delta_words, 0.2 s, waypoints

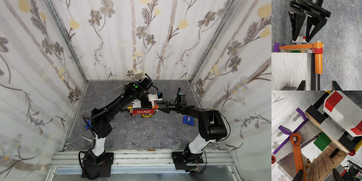R 196 779 480, -89 36 28, 6 69 -72, 39. L 109 667 421, 49 87 8, 7 5 -100, 36. Camera 893, 1 77 64, 100 -1 0

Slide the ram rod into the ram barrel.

R right 14 up 24 away 13 tipaway 8 cw 1 close 1 L right 0 tipaway 0 open 1
